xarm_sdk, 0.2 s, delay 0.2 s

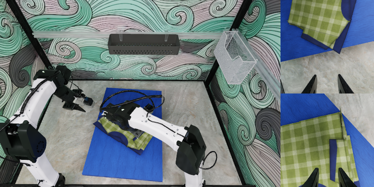R 260 -55 188, 40 -28 -88, -69 -72 -8, 34. L 342 217 226, 6 -43 -90, -93 29 -20, 35. Camera -117 -55 885, 64 0 -77, 0 -100 1
right.set_servo_cartesian([259.9, -54.9, 188.3, -174.5, -28.4, -46.2])
right.set_gripper_position(312)
left.set_servo_cartesian([341.7, 216.6, 226.5, -167.2, -22.4, -112.2])
left.set_gripper_position(320)

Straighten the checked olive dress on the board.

right.set_servo_cartesian([258.4, -59.5, 190.3, -176.3, -29.8, -45.3])
right.set_gripper_position(310)
left.set_servo_cartesian([336.6, 212.6, 228.2, -167.8, -24.1, -112.6])
left.set_gripper_position(313)
